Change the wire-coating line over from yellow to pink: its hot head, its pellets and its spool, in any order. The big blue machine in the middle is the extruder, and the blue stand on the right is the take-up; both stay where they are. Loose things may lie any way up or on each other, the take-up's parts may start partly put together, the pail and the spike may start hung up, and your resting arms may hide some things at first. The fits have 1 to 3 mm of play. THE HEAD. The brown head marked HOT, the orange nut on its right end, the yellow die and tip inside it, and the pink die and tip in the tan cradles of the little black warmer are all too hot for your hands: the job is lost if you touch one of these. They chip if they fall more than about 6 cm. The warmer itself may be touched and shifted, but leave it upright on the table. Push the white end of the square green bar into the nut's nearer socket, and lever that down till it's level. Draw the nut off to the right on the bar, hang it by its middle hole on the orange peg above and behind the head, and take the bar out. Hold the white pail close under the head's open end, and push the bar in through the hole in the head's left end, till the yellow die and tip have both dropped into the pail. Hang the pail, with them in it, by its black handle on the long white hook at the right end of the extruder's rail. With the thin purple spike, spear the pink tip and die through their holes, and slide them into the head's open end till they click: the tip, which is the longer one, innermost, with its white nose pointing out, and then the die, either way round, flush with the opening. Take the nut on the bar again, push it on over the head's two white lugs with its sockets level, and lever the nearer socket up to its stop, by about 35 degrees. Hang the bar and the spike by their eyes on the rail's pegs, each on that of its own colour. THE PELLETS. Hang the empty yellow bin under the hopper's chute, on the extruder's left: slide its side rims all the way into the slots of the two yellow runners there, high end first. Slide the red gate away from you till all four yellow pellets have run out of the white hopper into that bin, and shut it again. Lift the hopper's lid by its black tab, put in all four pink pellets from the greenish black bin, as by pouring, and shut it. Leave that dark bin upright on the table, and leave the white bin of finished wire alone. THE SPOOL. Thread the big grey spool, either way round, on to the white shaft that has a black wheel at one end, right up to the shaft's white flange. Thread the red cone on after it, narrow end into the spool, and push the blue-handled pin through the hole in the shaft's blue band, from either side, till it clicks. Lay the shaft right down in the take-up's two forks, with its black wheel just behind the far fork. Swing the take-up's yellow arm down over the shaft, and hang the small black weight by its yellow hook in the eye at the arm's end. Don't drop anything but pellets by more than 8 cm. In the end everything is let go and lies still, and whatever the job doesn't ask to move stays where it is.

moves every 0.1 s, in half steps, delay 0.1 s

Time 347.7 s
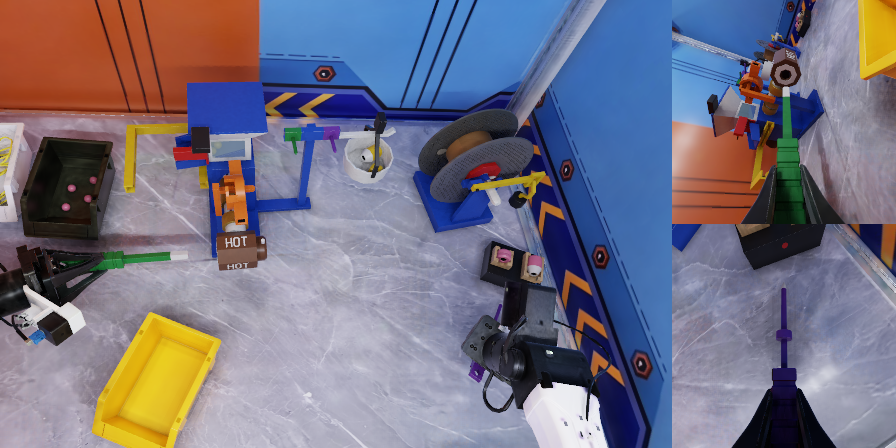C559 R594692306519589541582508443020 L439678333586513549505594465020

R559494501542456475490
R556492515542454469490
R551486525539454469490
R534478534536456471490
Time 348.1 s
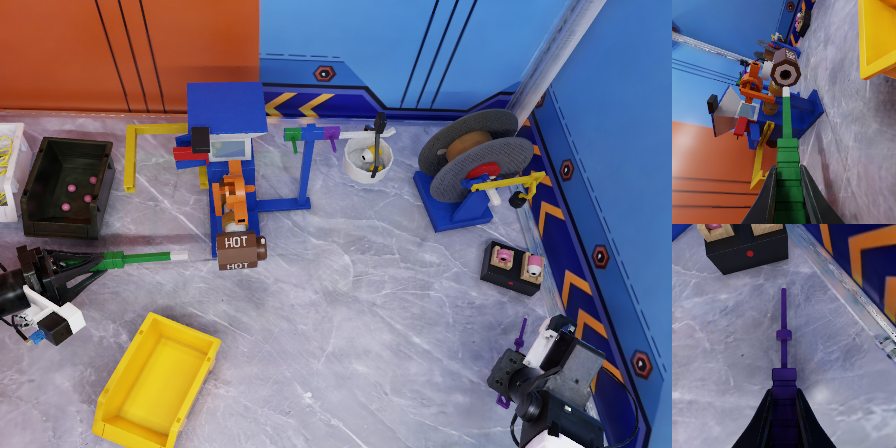C559 R606698299525581553588504452020 L439678333586513549505594465020

R526472549532460475490
R523470557530466479490
R521472558527472482490
R517474547524478488490
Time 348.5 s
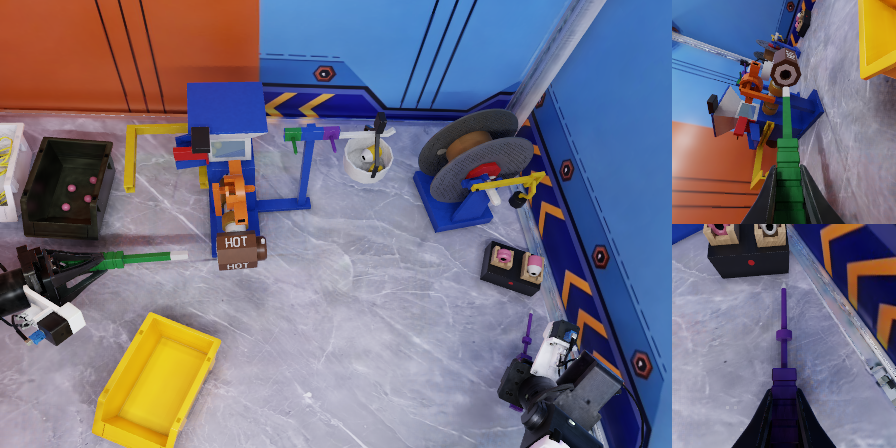C559 R610699302524577559592500462020 L439678333586513549505594465020

R512468548523482490490
R509462550522486492490
R506462550520488493490
R506460550520490493490
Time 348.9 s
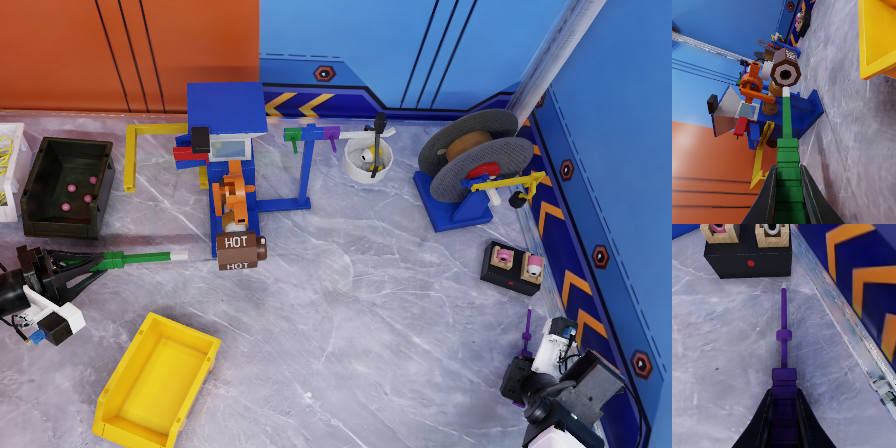C559 R611701304523577560594500465020 L439678333586513549505594465020

R509456553520490493490
R512456550520492493490
R512454545520494493490
R515448542522496492490
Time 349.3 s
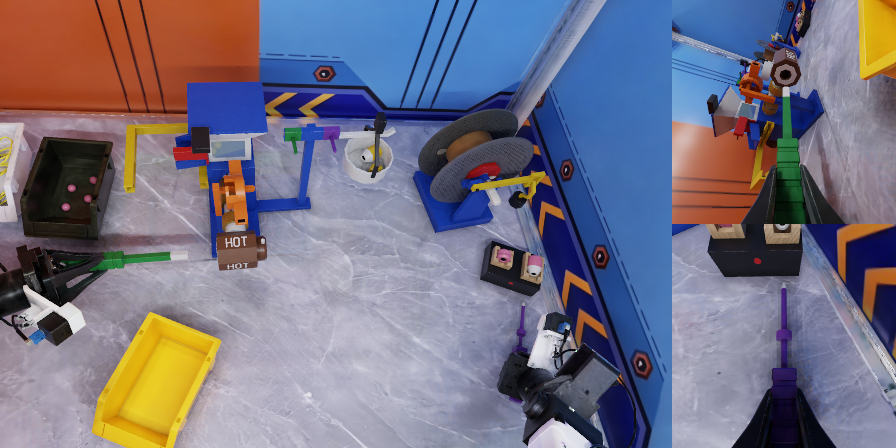C559 R610702306521577560594500467020 L439678333586513549505594465020

R516446539522496492490
R514448538520496493490
R513450536520496493490
R510454533519494494490
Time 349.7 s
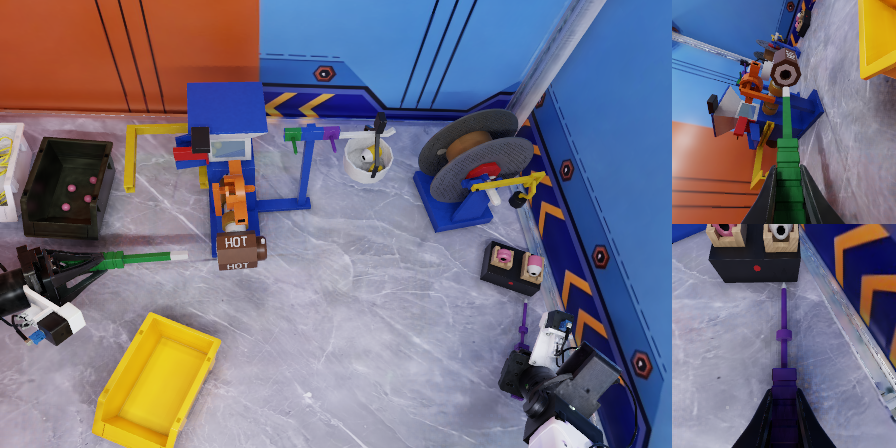C559 R612700308523575563594499467020 L439678333586513549505594465020

R503468524513494497490
R496482514507496499490
R495492507
hold
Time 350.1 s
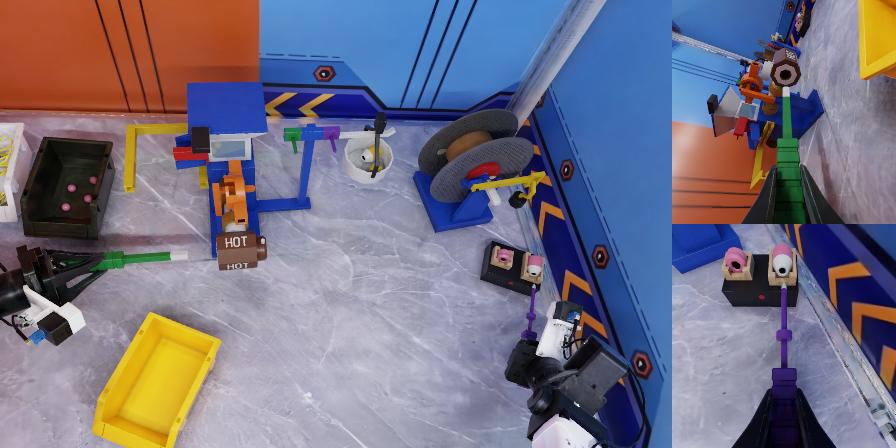C559 R612696311523571567595499469020 L439678333586513549505594465020

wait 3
R502502506500500503490
R505502512498500504490
R506502516498502507490
R505502515497502505490
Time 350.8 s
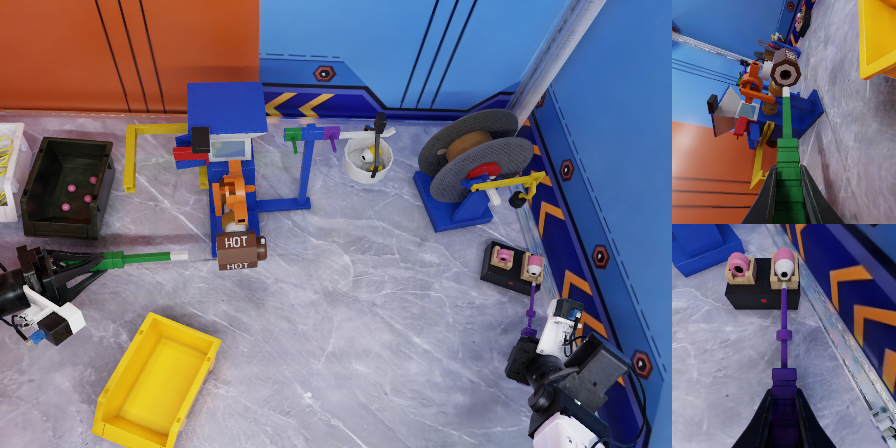C559 R613695312521571567595501469020 L439678333586513549505594465020

R505502515
R506504516
R507506515
R507506508
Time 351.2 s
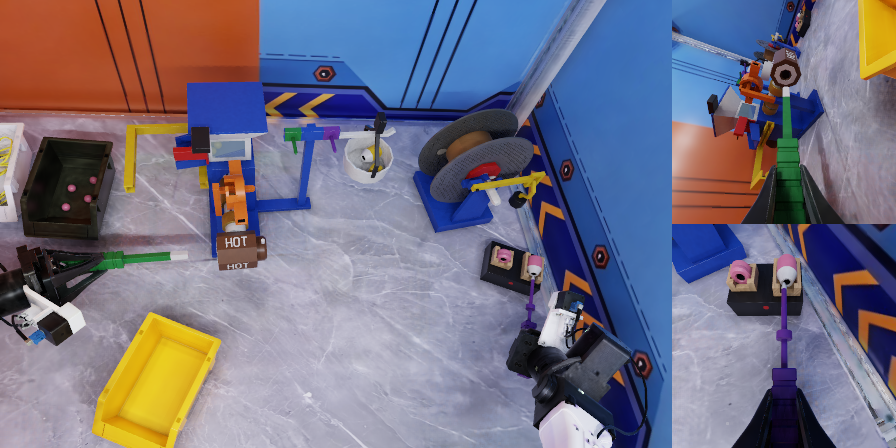C559 R612695315519572567595503469020 L439678333586513549505594465020

R507506502
R509506498
R507506496
R507508496
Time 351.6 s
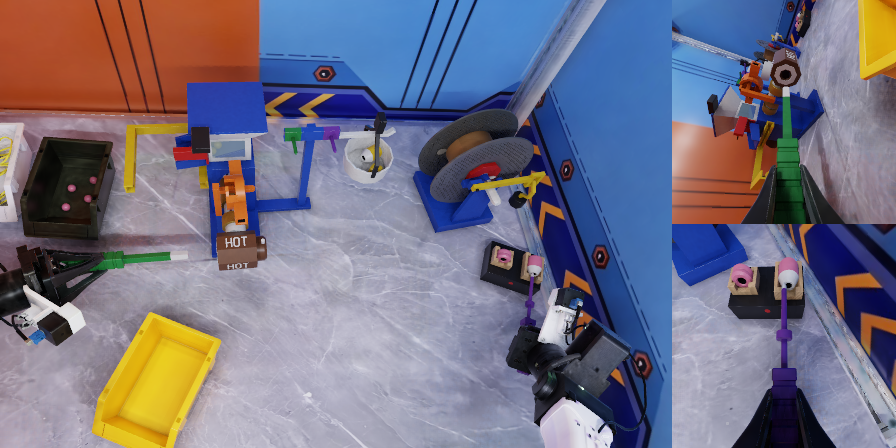C559 R613695316519571568595503469020 L439678333586513549505594465020

R507508496
R506506498
R505504496
R503502497
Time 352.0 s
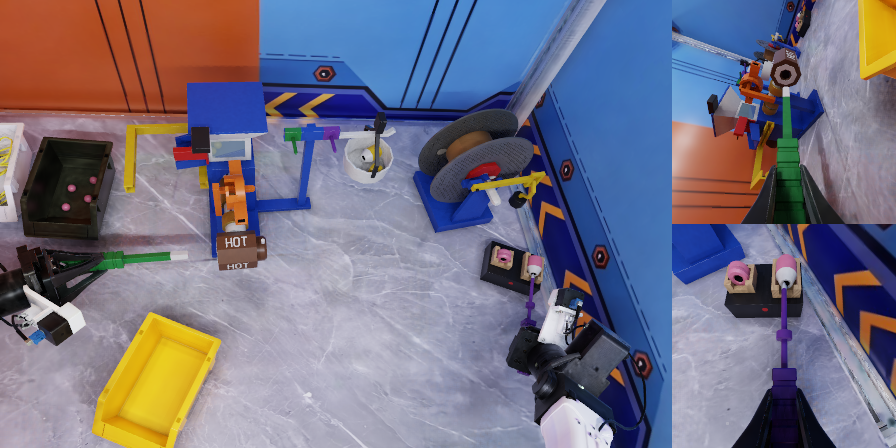C559 R613696315520572566595502468020 L439678333586513549505594465020

hold
hold
hold
hold
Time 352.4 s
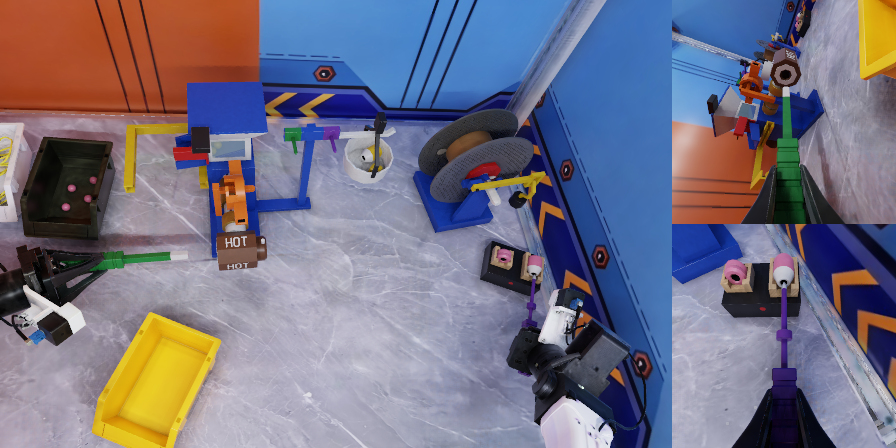C559 R614696315521572566595502468020 L439678333586513549505594465020

R500502503
R502502506
R502502509
R504500510
R505496515
R506494519
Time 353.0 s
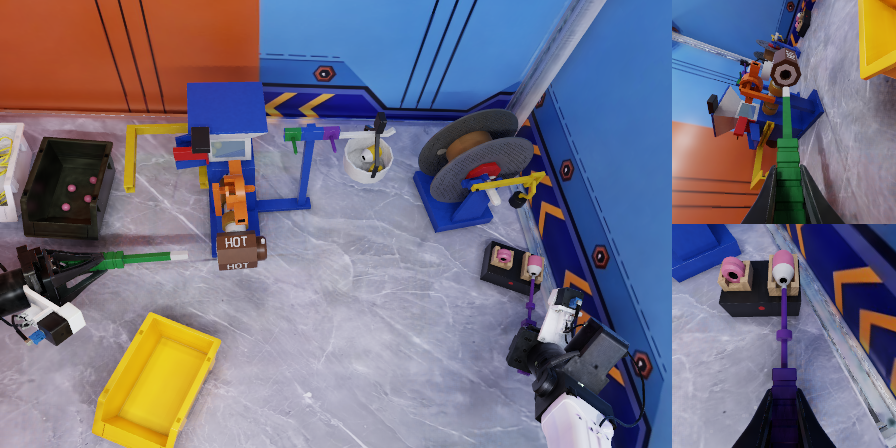C559 R614697316521573566595502468020 L439678333586513549505594465020

R504494517
R506496519
R506496519
R504498517
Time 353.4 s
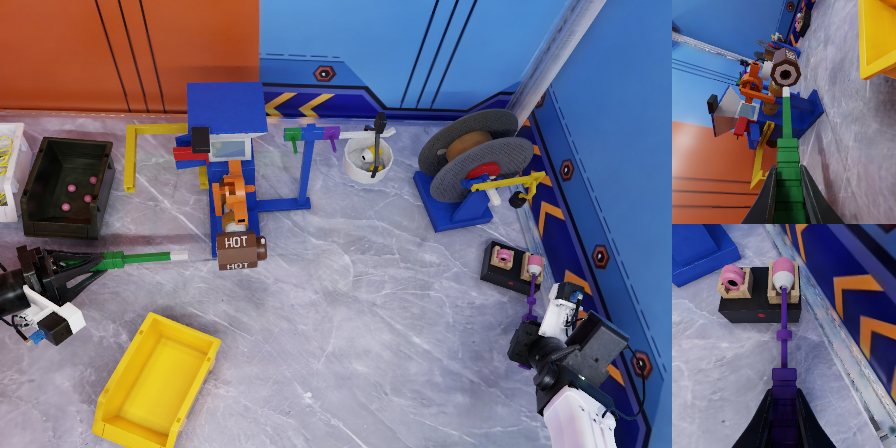C559 R615696319520572566595502468020 L439678333586513549505594465020

R504496517
R506498516
R507496518
R506498519
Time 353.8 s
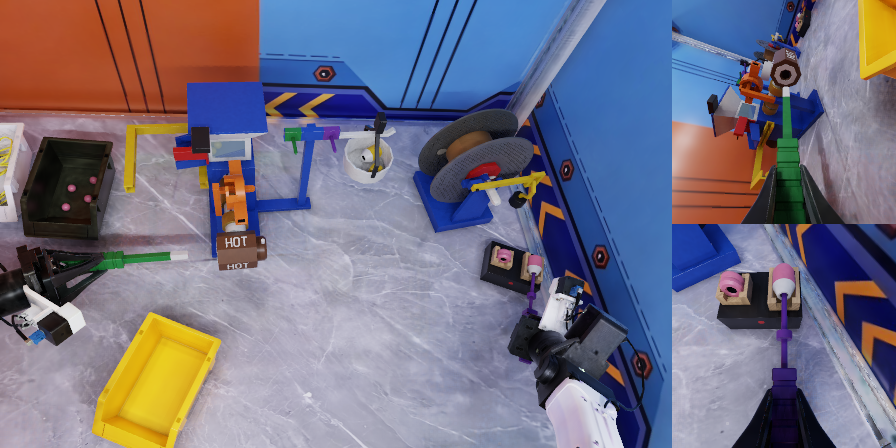C559 R616696322520572566595502468020 L439678333586513549505594465020

R506498519
R504498517
R506498516
R504498517
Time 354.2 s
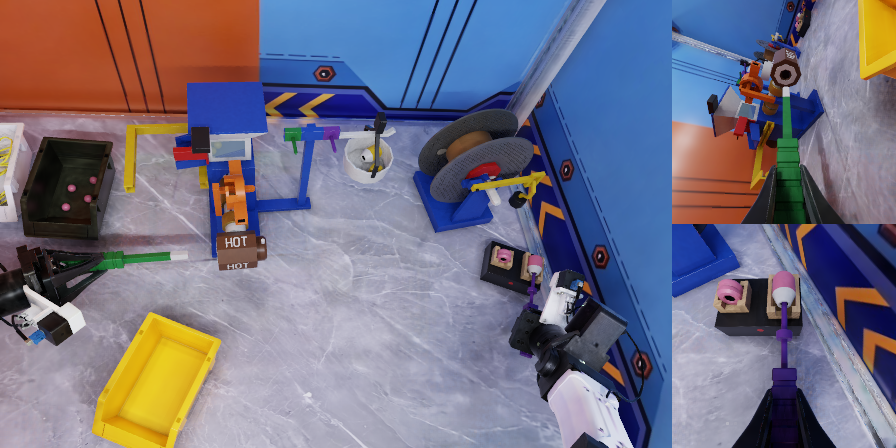C559 R616696324520572566595502468020 L439678333586513549505594465020

R504498517
R504498517
R507498518
R506498516
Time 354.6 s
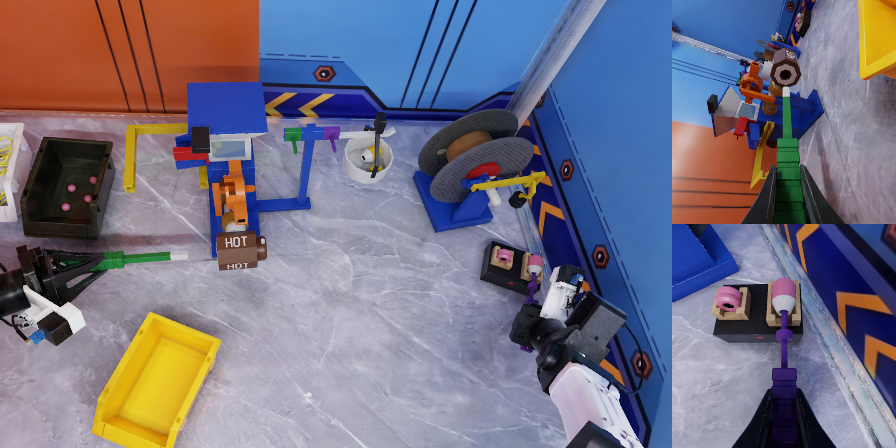C559 R617696326520572566595502468020 L439678333586513549505594465020

R503498513
R501498507
hold
hold
